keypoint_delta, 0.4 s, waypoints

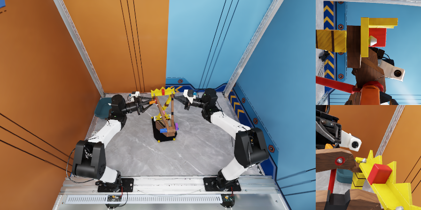R 100 564 530, -95 -1 30, 28 -35 89, 0. L -52 566 502, 93 0 36, -2 -100 3, 36. Camera 876, -1 76 64, 100 1 0

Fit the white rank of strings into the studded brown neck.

R529496492506521513507523513 L461505485502493499499523494
